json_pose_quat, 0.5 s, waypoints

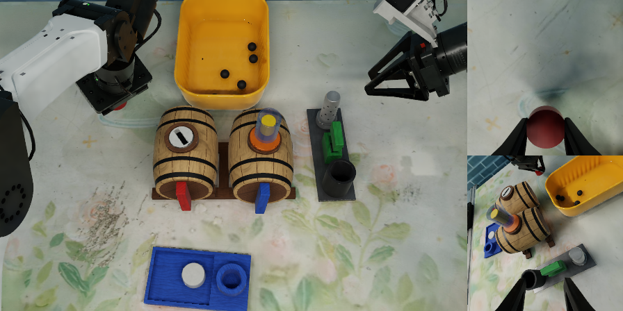R 420 -194 174, 0 79 -61, 87 -31 -40, 40. L 483 210 45, 26 23 -94, 64 -77 -1, 38. Camera 11 4 730, 46 0 -89, 0 -100 0
{"right": {"position": [0.420, -0.194, 0.174], "rotation": [0.383, -0.777, -0.448, -0.223], "gripper": 0.040}, "left": {"position": [0.483, 0.210, 0.045], "rotation": [0.065, -0.927, -0.331, -0.164], "gripper": 0.038}}

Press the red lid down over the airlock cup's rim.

{"right": {"position": [0.420, -0.194, 0.175], "rotation": [0.380, -0.778, -0.447, -0.223]}, "left": {"position": [0.423, 0.090, 0.165], "rotation": [-0.005, -0.984, -0.022, -0.176], "gripper": 0.032}}
